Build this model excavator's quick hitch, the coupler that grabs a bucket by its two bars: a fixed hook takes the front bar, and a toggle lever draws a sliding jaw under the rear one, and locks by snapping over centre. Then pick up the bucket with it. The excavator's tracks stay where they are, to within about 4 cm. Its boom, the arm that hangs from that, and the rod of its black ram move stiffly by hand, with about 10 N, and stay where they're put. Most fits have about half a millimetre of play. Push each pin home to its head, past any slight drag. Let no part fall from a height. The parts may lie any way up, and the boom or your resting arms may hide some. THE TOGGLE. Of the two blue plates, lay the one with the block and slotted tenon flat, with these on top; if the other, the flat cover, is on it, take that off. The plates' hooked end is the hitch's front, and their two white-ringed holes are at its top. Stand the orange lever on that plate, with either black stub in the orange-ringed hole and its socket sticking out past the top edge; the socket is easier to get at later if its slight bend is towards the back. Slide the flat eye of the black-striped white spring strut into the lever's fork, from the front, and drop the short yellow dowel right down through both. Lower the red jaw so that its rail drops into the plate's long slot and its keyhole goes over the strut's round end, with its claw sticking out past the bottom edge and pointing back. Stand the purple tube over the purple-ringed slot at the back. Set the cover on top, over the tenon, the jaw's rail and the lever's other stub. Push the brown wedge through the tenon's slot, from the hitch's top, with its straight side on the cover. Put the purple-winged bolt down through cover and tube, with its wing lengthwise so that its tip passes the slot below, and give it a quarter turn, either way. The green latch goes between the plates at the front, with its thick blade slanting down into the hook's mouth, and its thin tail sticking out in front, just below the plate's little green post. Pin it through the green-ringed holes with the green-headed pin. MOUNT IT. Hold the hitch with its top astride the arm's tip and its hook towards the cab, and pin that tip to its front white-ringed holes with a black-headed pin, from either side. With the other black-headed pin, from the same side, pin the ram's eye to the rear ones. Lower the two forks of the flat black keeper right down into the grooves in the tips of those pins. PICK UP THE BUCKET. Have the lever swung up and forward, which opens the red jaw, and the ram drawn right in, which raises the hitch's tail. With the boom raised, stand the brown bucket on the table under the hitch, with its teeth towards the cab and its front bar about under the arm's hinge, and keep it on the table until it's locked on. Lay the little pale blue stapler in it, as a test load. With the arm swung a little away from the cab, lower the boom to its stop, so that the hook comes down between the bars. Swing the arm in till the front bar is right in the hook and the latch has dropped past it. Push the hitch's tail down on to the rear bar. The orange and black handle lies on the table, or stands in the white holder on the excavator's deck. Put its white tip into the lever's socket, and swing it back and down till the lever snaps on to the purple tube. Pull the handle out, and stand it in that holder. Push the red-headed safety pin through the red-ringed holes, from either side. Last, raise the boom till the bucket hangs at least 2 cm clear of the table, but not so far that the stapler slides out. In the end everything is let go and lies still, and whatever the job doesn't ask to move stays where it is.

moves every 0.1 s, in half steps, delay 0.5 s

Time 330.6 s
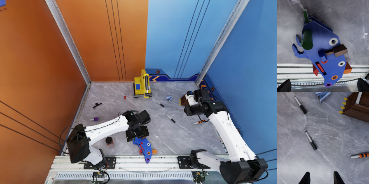C551 R584669347493588547599500515034 L505696308519598494595484528094

L498504508505486503500
L498502508505492503500
L498502508505494503500
L498500508505496503500
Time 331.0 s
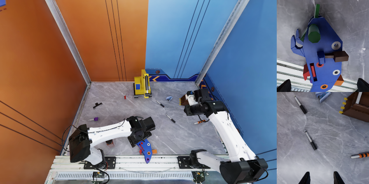C551 R584669347493588547599500515034 L508699307514599505584485552094

L499500506505496503500
L497500505
hold
hold
